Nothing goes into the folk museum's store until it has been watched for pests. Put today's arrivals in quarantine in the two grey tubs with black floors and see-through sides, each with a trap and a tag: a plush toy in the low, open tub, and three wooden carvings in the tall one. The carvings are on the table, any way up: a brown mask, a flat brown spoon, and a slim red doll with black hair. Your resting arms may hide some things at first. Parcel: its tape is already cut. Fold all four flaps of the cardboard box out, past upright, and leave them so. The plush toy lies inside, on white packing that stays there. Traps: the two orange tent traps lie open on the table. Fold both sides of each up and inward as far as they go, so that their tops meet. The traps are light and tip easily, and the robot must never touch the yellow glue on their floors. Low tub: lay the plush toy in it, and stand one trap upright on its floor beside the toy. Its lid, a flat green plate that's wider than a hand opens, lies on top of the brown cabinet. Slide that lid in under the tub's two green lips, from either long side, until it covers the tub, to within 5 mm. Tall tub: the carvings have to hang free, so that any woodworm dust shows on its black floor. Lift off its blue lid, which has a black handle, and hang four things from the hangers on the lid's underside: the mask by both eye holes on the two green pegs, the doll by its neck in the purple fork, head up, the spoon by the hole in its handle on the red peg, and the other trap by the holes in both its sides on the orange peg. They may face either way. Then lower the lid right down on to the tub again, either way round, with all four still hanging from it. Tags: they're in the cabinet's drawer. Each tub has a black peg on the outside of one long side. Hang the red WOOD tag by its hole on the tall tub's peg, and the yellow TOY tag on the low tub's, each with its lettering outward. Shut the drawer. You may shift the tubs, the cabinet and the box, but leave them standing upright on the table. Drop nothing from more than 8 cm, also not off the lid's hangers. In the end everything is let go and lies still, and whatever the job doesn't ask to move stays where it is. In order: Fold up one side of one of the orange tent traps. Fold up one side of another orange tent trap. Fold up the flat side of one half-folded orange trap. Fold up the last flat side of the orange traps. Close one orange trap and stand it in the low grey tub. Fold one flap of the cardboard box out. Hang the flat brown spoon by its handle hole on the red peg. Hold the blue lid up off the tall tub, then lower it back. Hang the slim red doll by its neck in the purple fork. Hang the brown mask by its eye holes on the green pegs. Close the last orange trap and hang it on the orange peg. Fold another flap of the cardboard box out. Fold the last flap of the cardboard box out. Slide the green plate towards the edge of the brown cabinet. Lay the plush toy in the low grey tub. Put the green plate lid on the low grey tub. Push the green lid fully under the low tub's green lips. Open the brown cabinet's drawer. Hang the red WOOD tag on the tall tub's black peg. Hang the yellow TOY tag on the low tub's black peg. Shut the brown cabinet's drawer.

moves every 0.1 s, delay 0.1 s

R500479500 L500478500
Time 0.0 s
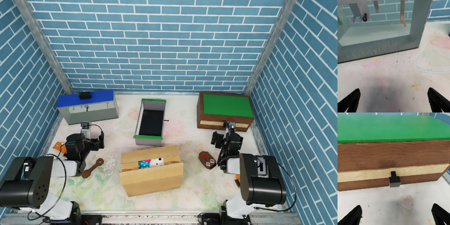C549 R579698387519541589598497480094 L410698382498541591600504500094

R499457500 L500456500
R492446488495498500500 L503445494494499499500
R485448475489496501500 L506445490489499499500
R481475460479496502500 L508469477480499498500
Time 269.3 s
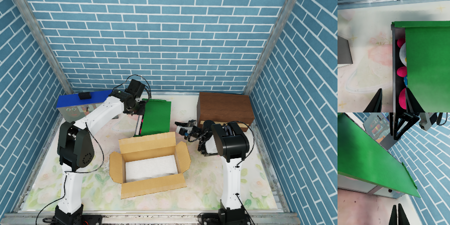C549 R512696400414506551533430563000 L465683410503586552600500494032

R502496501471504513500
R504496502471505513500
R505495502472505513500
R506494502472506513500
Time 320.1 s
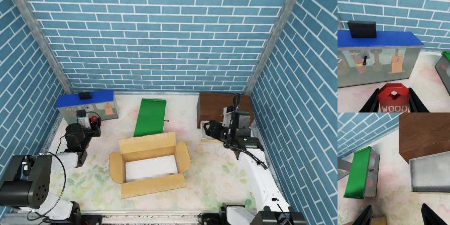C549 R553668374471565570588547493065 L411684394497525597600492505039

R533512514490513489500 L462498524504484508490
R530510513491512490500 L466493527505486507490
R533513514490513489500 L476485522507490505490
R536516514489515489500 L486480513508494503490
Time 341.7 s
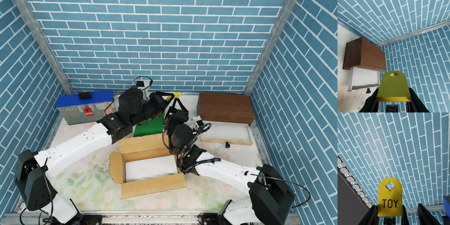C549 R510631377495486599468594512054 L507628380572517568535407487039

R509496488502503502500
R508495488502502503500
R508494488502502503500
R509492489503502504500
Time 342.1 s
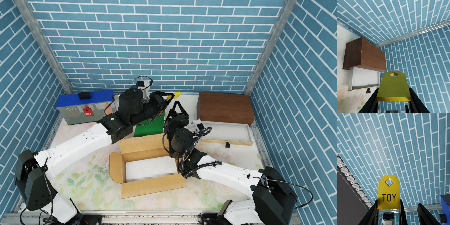C549 R510633374495487599469594511054 L507628380572517568534407487039

R509491492503502504500
R508492495502502504500
R508492496502502503500
R507492496502502503500
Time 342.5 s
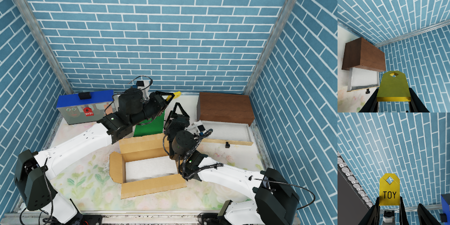C549 R511632373496487599469594511054 L507628380572516568534407486039

R507492497502502503500
R506493497502501503500
R506493497502501503500
R504496498
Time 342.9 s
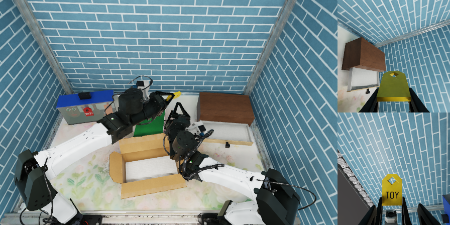C549 R512631372497485599467594513054 L507628380572516568534407486039

R502498500
hold
hold
hold
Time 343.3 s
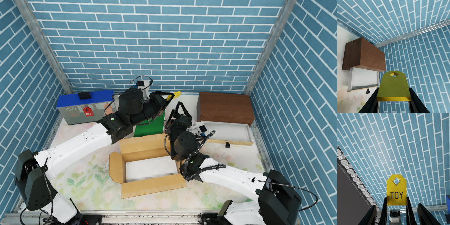C549 R512630372498484599466593514054 L507628380572516568534407486039

R499502501
hold
R499502501
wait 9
R505496492503495495500
R510493484505491490500
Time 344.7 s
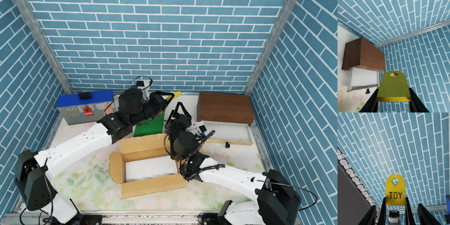C549 R512631372497485599467593513054 L507628380572516568534407486039

R507483473506487488526 L496495490499505496490
R501469465507485488526 L491489481499509492490
R493472469505486489514 L490485477499511491490
R486480468501486487500 L489477473501513488490
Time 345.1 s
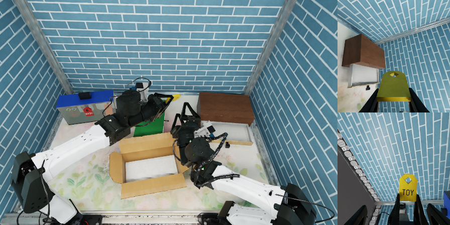C549 R516623362486478596472594518080 L505628376576515564530406487039

R483484468498488485500 L491475469501515487490
R483480466498489486500 L492480467500516488490
R489477466500489486500 L491481463500517488490
R495482467501490484500 L490482459500519488490
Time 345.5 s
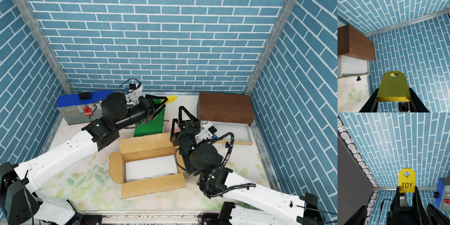C549 R511618353472480594479597514080 L501622369583507555519403483039

R498491474500492483500 L491485463501517490490
R497494475500491483500 L490485461501518491490
R497495476500490483500 L489486459501518491490
R497497477500489484500 L489490460501518492490
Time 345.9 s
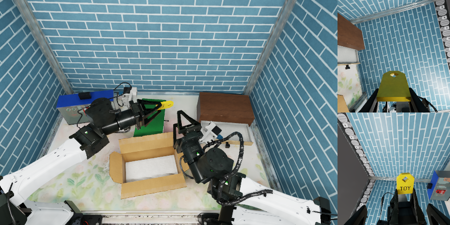C549 R510615344460484590493599514080 L496617356592496540505402480039

R496496477501488486500 L488492459501518493490
R494496479501488488500 L489493462501517494490
R493496480501488490500 L490497466501515496490
R493497483500489491500 L492498471500513497490
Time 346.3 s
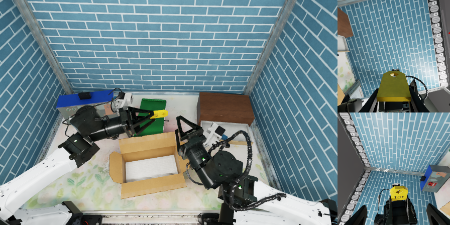C549 R510614338451488586500599514080 L492615345596490527496403478039

R496495486500491494500 L495499479500511498490
R494494488502491495500 L498501488499507499490
R492495489503491497500 L501503495498504500490
R490496489504491497500 L502504499498502500490
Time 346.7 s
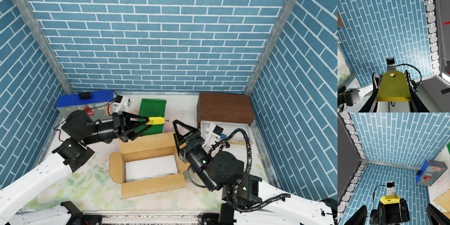C549 R508615335443491582507599515080 L490613338598486517491403476039

R490496490504492498500 L502505501
R490497491504492498500 L502504501
R490498491504492499500 L502504502
R489498492505492499500 L502504502
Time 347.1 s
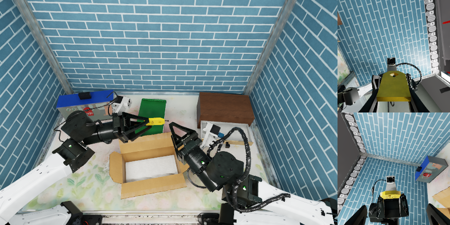C549 R505615333438491578510598518080 L490614338598486516490403477039

R492497493504494500500 L502504502
R495494495503496501500 L502504502
R497493496502497502500 L501504502
R498493496502497502500 L501503502
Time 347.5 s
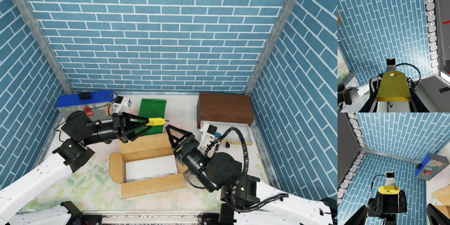C549 R504616333436491576511597521080 L490614338598486516490403477039

R498494497501497502500 L501502502
R499494497501498502500 L501502501
R500495498
R500495498
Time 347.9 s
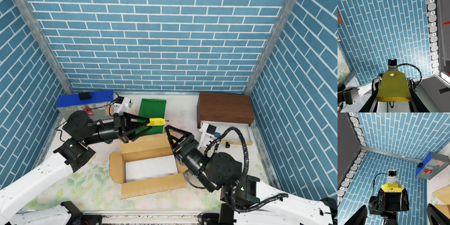C549 R503615332434490575510597522080 L490615338598487516490403478039

R500496499
R500497499
R501498499
R501498499
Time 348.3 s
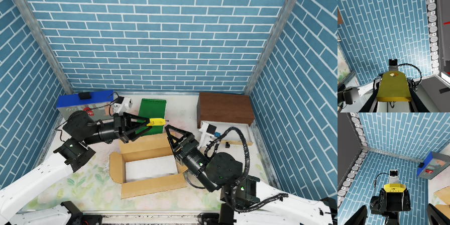C549 R503615332434489575509597522080 L490615338598487516490403478039

R501498499
hold
R501498500
R501498500
R501498500
R501498501
R502498501
R502498501
R502498501
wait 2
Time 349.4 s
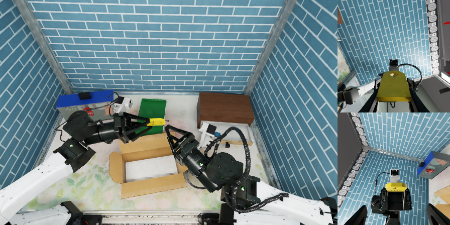C549 R503614331434489574508597522080 L490615338598487516490403478039

hold
hold
R493501506
R488500512
R487500511
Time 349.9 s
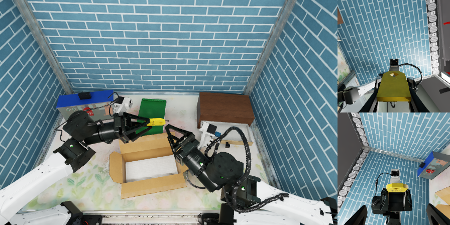C549 R503614333435489575509597522080 L490615338598487516490403478039

R484500510
R486497507500497502500
R488494507500498503500
R491494505500498504500
